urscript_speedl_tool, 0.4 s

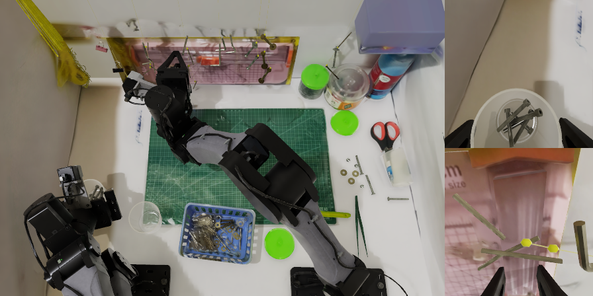R -126 731 492, 1 11 99, 0 -99 11, 36. L -319 812 188, -15 73 67, 97 -1 23, 89. Camera 861, -2 94 35, 100 3 0

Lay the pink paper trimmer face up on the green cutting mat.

speedl(in_tool([0.000, 0.018, -0.021, 0.00, 0.00, 0.00]), a=5) # right
rq_move(255) # right
speedl(in_tool([0.061, 0.001, -0.061, 0.00, 0.01, 0.00]), a=5) # left
rq_move(6) # left
